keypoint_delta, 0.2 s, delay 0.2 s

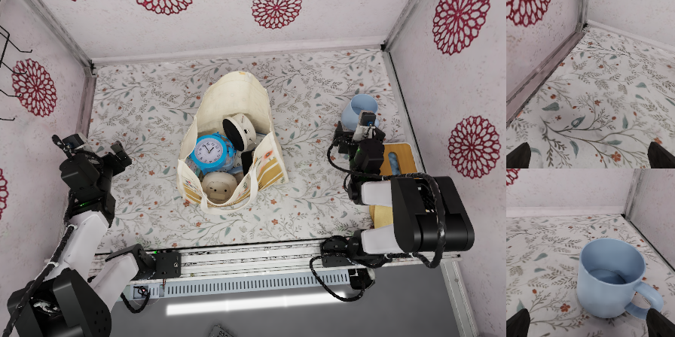R 306 743 399, 13 30 94, 99 -5 -13, 94. L -443 713 303, -32 48 81, 89 -13 43, 94. Camera 845, -1 94 33, 100 1 0

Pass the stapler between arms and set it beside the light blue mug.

L487493441494540479512552451
